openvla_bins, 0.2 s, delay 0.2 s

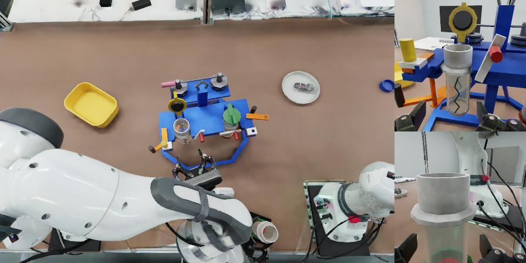R 248 357 757, 86 -41 31, 50 82 -29, 84. L -28 79 712, -33 -73 60, 93 -34 9, 70. Camera 934, -2 -33 -94

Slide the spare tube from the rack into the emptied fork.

128 128 128 128 128 128 254 128 128 128 128 128 128 210
